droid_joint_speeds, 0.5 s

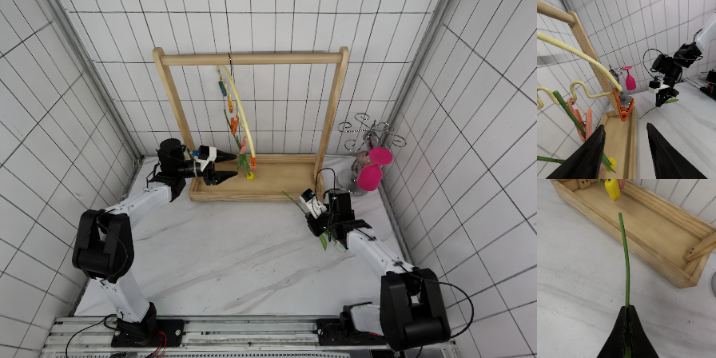R joints 9 75 41 -12 -19 -25, 338 -199 113, 60 41 -69, 63 -78 9, 3. L joints -12 104 75 23 70 24, 411 54 300, 12 -99 -1, -94 -11 -32, 53. Camera -134 -53 879, 64 0 -76, -1 -100 0

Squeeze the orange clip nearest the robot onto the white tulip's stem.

[-0.08, 0.32, 0.24, 0.23, -0.49, -0.47, 1.00, 0.00, 0.00, 0.00, 0.00, 0.00, 0.00, 0.42]
